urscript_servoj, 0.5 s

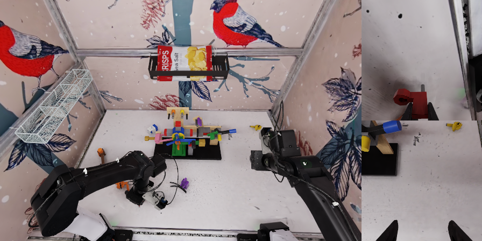R joints 7 54 59 -58 5 6, 248 -287 214, 60 0 -80, 0 -100 -1, 58. L joints -42 85 52 -70 -2 70, 133 189 56, -16 19 -97, -90 38 22, 16. Camera -120 -6 802, 70 4 -72, 3 -100 -2
servoj([0.1299, 0.9368, 1.0326, -1.0179, 0.0844, 0.0969]) # right
rq_move(95) # right
servoj([-0.7406, 1.4832, 0.9014, -1.2271, -0.0314, 1.2289]) # left
rq_move(210) # left

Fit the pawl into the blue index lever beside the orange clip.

rq_move(94) # right
servoj([-0.8103, 1.4218, 0.9270, -0.9183, -0.1852, 0.6634]) # left
rq_move(254) # left
